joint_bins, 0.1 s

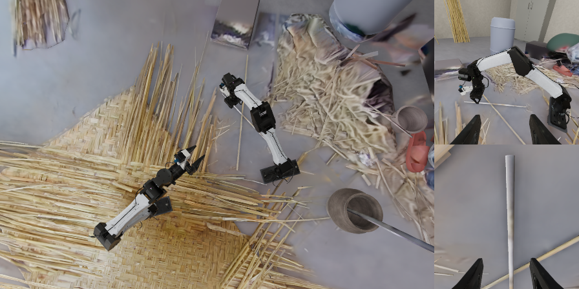R joints 14 151 123 -64 -2 -10, 470 -237 51, -4 2 -100, 42 -91 -4, 54. L joints -61 59 47 6 3 -6, 175 31 437, 44 -89 -9, -89 -45 10, 54. Camera 2 -7 1480, 17 -5 -98, -27 -96 0

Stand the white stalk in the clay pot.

128 130 128 129 129 128 146 128 128 128 128 128 128 147
